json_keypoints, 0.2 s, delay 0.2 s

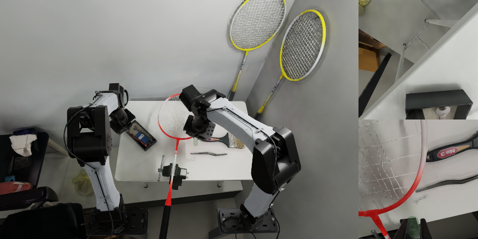R 285 -55 121, 7 3 -100, -38 -92 -5, 16. L 375 242 16, 5 -9 -100, 71 -70 10, 1. Camera -98 39 859, 53 -3 -85, -2 -100 3
{"right": {"points": [277.3, -57.7, 240.7, 292.2, -38.1, 121.9, 278.7, -71.1, 120.2]}, "left": {"points": [369.6, 252.8, 135.2, 383.0, 235.0, 16.8, 367.9, 249.9, 14.8]}}

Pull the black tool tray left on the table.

{"right": {"points": [318.7, -11.1, 270.6, 333.7, 4.1, 151.4, 322.2, -26.4, 150.5]}, "left": {"points": [367.7, 259.8, 178.5, 384.0, 244.3, 60.0, 367.6, 259.7, 57.9]}}
